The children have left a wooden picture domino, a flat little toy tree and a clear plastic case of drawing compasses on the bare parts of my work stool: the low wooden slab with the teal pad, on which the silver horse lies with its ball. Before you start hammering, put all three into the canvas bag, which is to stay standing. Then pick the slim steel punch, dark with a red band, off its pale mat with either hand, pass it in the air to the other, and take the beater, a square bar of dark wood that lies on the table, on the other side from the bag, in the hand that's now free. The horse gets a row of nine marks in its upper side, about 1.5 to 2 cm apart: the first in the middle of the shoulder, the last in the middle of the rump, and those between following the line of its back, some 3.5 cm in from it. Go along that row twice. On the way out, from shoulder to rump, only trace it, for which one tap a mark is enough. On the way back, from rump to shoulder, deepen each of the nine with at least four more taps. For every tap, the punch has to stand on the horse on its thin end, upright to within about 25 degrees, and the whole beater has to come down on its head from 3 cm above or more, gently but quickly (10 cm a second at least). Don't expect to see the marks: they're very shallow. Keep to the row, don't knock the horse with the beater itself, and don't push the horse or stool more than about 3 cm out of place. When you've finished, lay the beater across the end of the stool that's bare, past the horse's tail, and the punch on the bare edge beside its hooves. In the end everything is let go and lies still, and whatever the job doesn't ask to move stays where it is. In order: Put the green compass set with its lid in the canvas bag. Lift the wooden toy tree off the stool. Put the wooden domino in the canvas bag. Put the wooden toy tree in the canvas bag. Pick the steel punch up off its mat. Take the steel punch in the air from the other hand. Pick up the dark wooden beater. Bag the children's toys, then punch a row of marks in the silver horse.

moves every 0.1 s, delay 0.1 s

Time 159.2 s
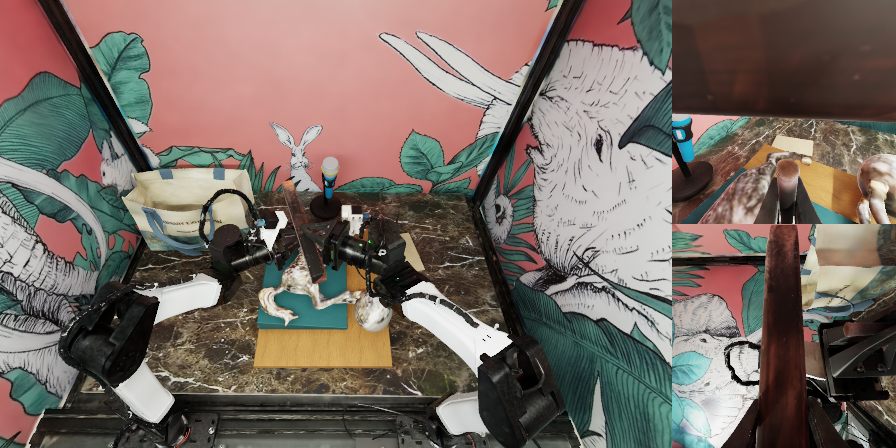C550 R480649363411503545501600496031 L483671377590505543543498410009

L499502501
L499502501
L500502500
L500502500
L500502500
L500502500
L500502500
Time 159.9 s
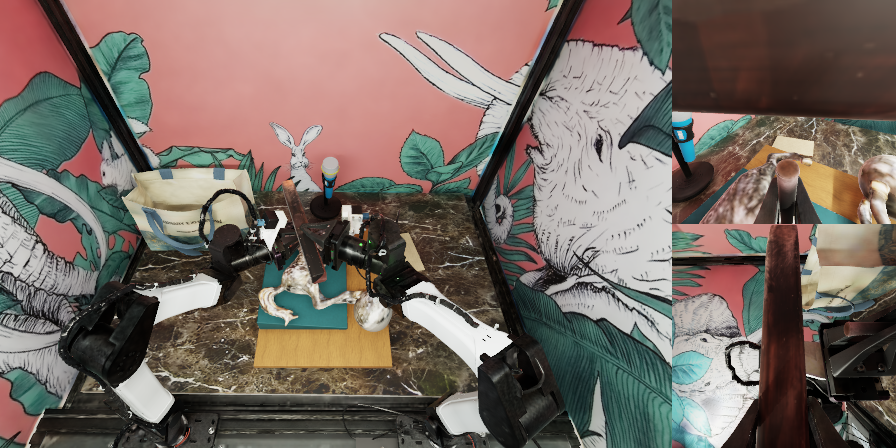C550 R480649363411503545501600496031 L482671378590504543543498410009

hold
L500502500
R503501508 L504501508
R507501515500501500490 L508500516500502500492
R506501514 L507509515
R503501511 L506528511
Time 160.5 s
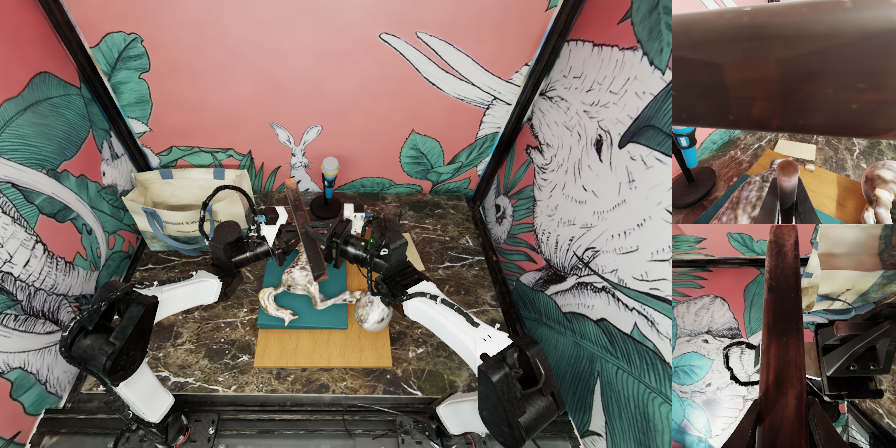C550 R481648364412502547501600497031 L483667380590502543543500410009

R497502506 L503543502493502503492
R496501504 L502544499491502504492
R496516505 L501534497493502504492
R496531505 L501526497495502503492
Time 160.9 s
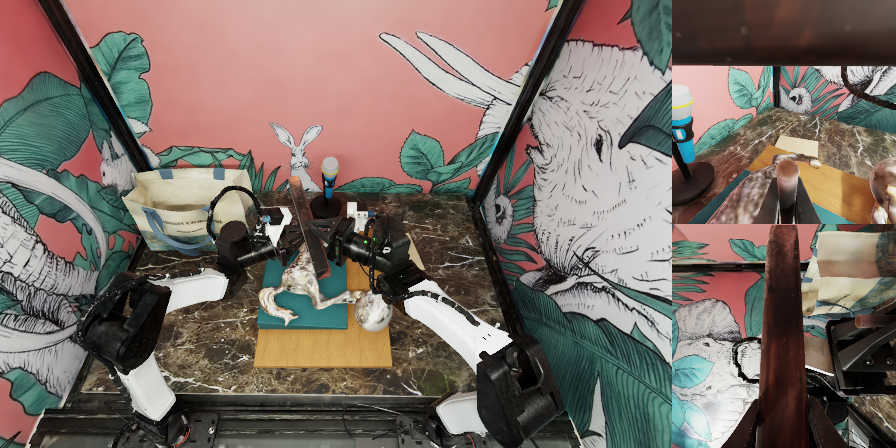C550 R482648365412502547500600497031 L484673382590505543543498410009

R497544504 L501524497495502502492
R499553502 L501524497495502502492
R499551502 L501522497496502502492
R500545502 L501520497497502502492
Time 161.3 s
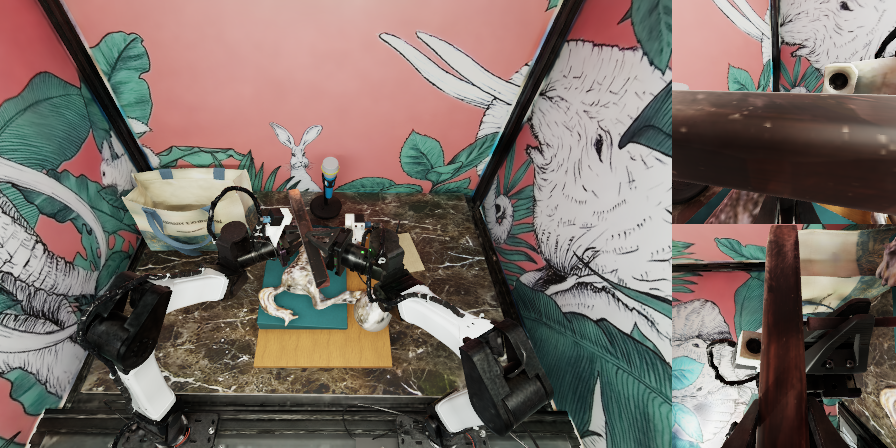C550 R482661366412503546501600496031 L484675382590506543543497410009

R500517501 L501512498
R500494501 L501506498
R500480501495500498490 L501506498
R500466501495500498490 L501506498
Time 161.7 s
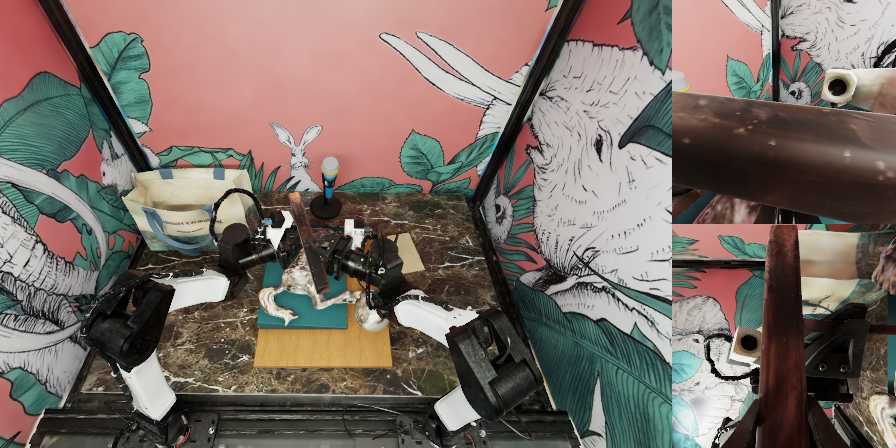C550 R482664366411500546500600500031 L484677382590508543543495410009

R500454500497500499490 L501506498
R500451500 L501506498
R500485499496499498490 L501507499
R500520499494499498490 L500507499
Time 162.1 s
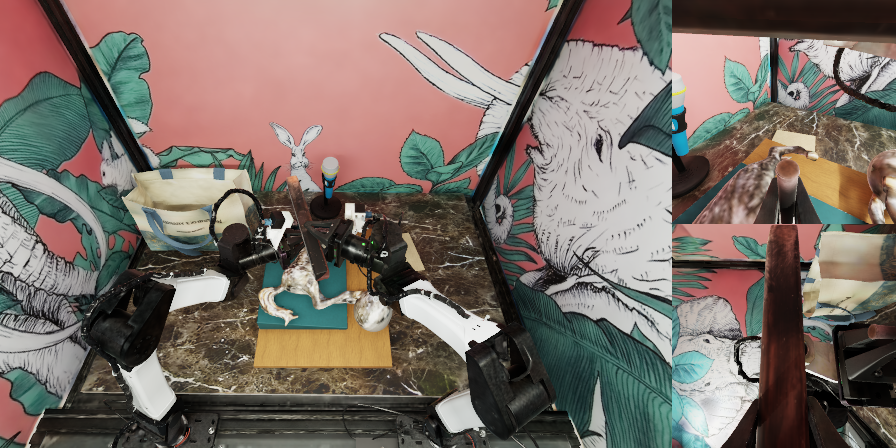C550 R481649367411498546499600502031 L485677381591507542542496409009

R500549500493499497490 L500507499
R499560500493500497490 L499506500
R499558502495500498490 L500506500
R499550502 L500506500
